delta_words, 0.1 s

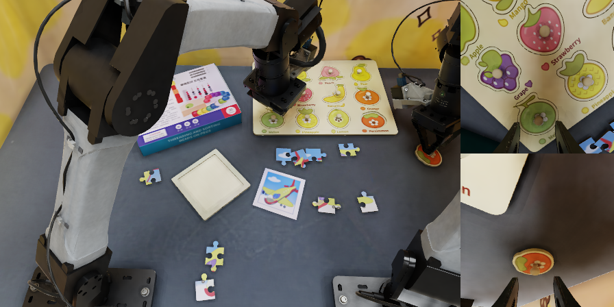R 384 532 354, 13 95 -27, 88 1 48, 37. L 81 520 447, 15 97 18, 74 1 -67, 37. Camera 564, -2 84 54, 100 3 0

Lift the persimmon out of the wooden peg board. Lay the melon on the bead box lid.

R left 1 down 12 near 1 tipnear 1 close 1 L left 4 down 20 near 4 tipnear 1 ccw 1 tipleft 1 close 1
